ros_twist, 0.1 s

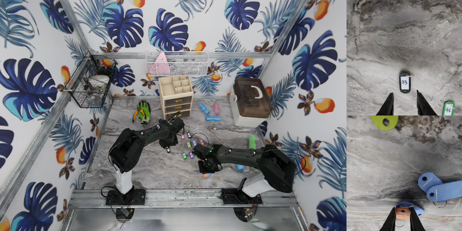R 134 -134 23, -1 0 -100, 7 -100 0, 21. L 289 88 60, 17 6 -98, 22 -98 -2, 33. Camera -131 62 892, 62 -1 -79, -1 -100 0

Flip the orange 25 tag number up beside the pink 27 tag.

right_twist: {linear: {x: -0.004, y: -0.005, z: 0.101}, angular: {x: 0.00, y: 0.00, z: 0.00}}
right_gripper: {position: 0.013}
left_twist: {linear: {x: 0.000, y: 0.000, z: 0.000}, angular: {x: 0.00, y: 0.00, z: 0.00}}
left_gripper: {position: 0.032}
